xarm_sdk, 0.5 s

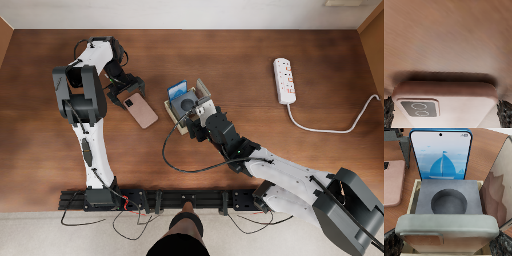R 275 -27 131, 75 45 -49, 51 -86 0, 74. L 385 227 17, -30 -24 -92, 63 -78 -1, 90. Camera -17 -2 806, 34 -1 -94, 0 -100 1
right.set_servo_cartesian([275.4, -27.1, 130.7, -179.8, -60.8, 30.6])
right.set_gripper_position(695)
left.set_servo_cartesian([385.4, 226.6, 17.1, -179.7, 22.3, 39.2])
left.set_gripper_position(848)

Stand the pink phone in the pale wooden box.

right.set_servo_cartesian([270.9, -26.8, 148.8, -178.9, -62.4, 30.3])
right.set_gripper_position(850)
left.set_servo_cartesian([390.1, 225.7, 38.9, -181.2, 20.9, 38.5])
left.set_gripper_position(339)
